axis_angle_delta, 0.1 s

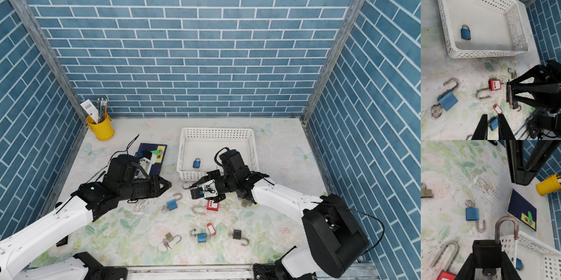R 256 -19 141, 16 80 -58, 82 22 53, 31. L 247 81 186, 44 -64 -62, -22 -75 62, 13. Camera -130 -51 868, 64 -2 -77, -1 -100 1

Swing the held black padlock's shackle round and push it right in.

right position: -0.1 0.7 1.5; rotation: 0.59 -0.61 0.53 5.1; gripper: 0.0
left position: 0.5 -0.5 0.8; rotation: -0.61 -0.70 0.38 2.3; gripper: 1.3
